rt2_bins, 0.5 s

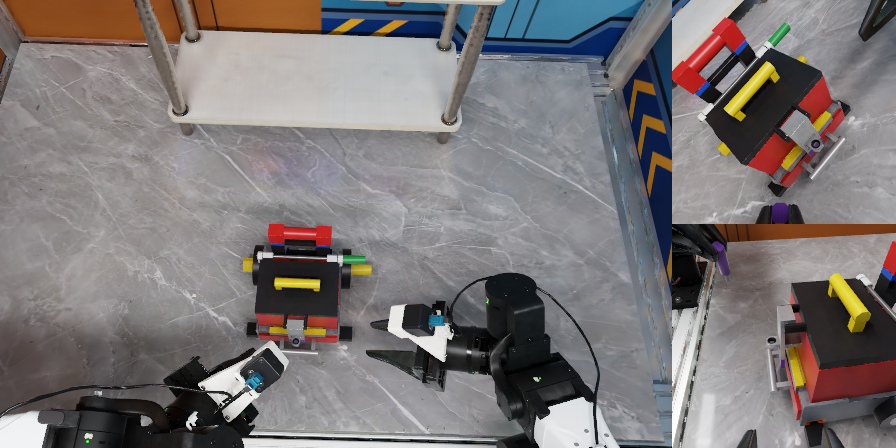R 158 -108 126, 17 92 -34, 98 -17 1, 35. L 119 53 168, 72 -44 -54, -67 -63 -38, 9. Camera -43 -40 890, 43 -1 -90, 2 -100 2

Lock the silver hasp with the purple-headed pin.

0 128 128 128 128 128 128 160 131 107 121 74 117 178 255
